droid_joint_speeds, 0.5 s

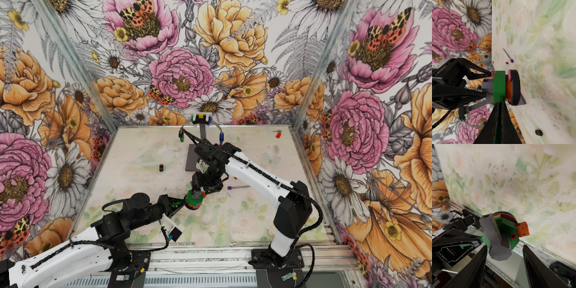R joints 46 98 92 -72 -25 34, 200 -1 192, -14 44 -89, 20 -87 -46, 57. L joints -52 39 26 -12 4 96, 160 69 182, 49 -77 -42, -16 39 -91, 7. Camera -140 -58 887, 64 -1 -77, -1 -100 0

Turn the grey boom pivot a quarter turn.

[-0.06, 0.02, 0.16, -0.29, 0.08, -0.06, 0.39, -0.01, -0.01, 0.02, 0.05, 0.03, 0.01, 1.00]
